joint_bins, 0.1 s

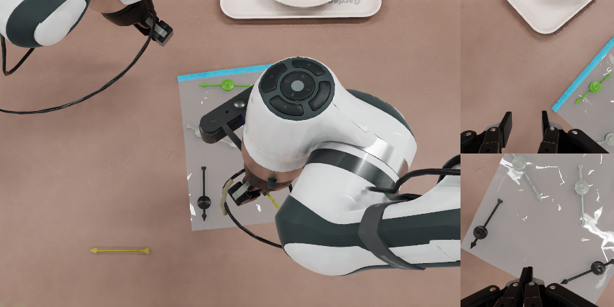R joints 65 19 0 -130 1 152 26, 241 -26 72, 3 5 -100, 61 -79 -2, 2. L joints -28 19 -9 -128 10 160 -5, 497 164 111, 22 -15 -96, -63 -78 -2, 40. Camera -1 0 865, 35 3 -94, 3 -100 -2

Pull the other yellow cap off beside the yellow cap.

125 133 133 136 123 125 125 0 128 128 128 128 128 129 128 113
